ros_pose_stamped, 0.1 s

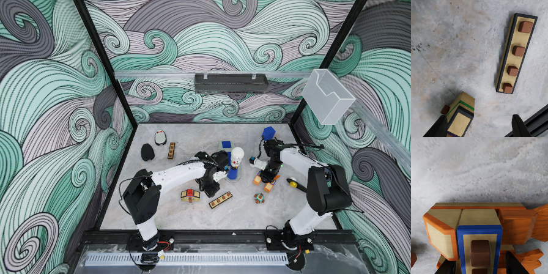R 288 -264 46, 2 0 -100, 77 -64 1, 48. L 197 50 101, 3 -3 -100, -78 -62 -1, 65. Camera -138 68 869, 66 -1 -75, 0 -100 0
right_pose: {position: {x: 0.2884, y: -0.2643, z: 0.0457}, orientation: {x: 0.905, y: 0.425, z: 0.010, w: 0.003}}
right_gripper: {position: 0.0477}
left_pose: {position: {x: 0.1968, y: 0.0505, z: 0.1006}, orientation: {x: 0.901, y: -0.434, z: 0.021, w: 0.007}}
left_gripper: {position: 0.0647}

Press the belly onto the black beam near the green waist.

right_pose: {position: {x: 0.2882, y: -0.2644, z: 0.0455}, orientation: {x: 0.905, y: 0.425, z: 0.009, w: 0.003}}
right_gripper: {position: 0.0475}
left_pose: {position: {x: 0.2364, y: 0.0742, z: 0.1086}, orientation: {x: 0.924, y: -0.378, z: 0.064, w: 0.013}}
left_gripper: {position: 0.0696}
